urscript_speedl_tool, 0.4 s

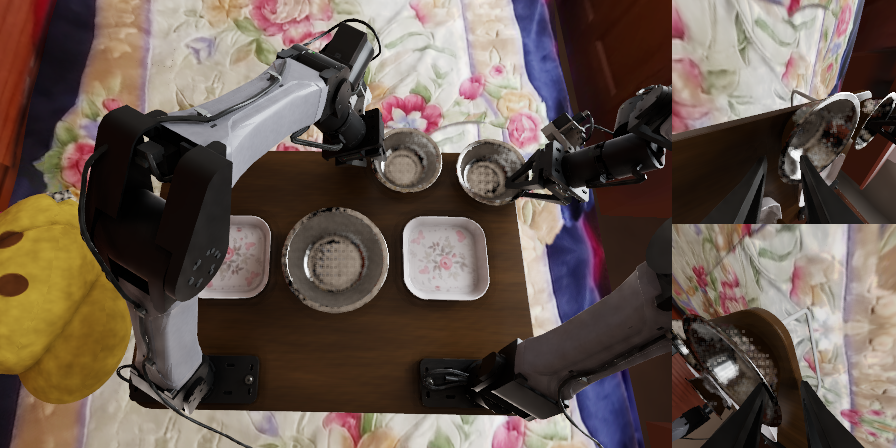R 327 586 239, -50 87 7, 83 49 -26, 38. L 61 567 288, 49 87 -3, 87 -49 -1, 37. Camera 609, -1 96 28, 100 1 0

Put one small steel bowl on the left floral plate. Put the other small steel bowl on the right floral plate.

speedl(in_tool([-0.001, -0.001, -0.001, -0.01, 0.00, 0.00]), a=5) # right
rq_move(161) # right
speedl(in_tool([0.001, -0.001, -0.001, 0.00, 0.00, -0.01]), a=5) # left
rq_move(160) # left
